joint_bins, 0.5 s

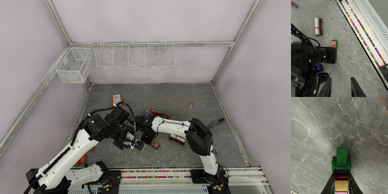R joints 59 119 90 -59 0 -1, 203 40 34, 1 2 -100, 87 -49 0, 23. L joints -43 62 76 -80 20 76, 117 114 251, 3 -51 -86, -84 46 -30, 31. Camera -118 54 881, 63 0 -78, -1 -100 -1

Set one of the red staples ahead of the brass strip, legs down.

128 128 129 127 128 128 62 128 128 128 128 128 128 90
